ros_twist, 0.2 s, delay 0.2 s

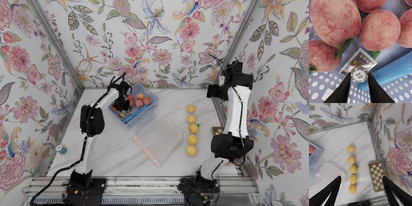R 372 -403 317, 46 -10 -88, -23 -97 0, 92. L 471 160 57, 9 0 -100, -5 -100 -1, 38. Camera -139 -56 880, 64 -1 -77, 0 -100 0

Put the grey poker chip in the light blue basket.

right_twist: {linear: {x: 0.000, y: 0.000, z: 0.000}, angular: {x: 0.00, y: 0.00, z: 0.00}}
right_gripper: {position: 0.092}
left_twist: {linear: {x: -0.001, y: -0.003, z: 0.003}, angular: {x: 0.01, y: 0.01, z: -0.01}}
left_gripper: {position: 0.027}
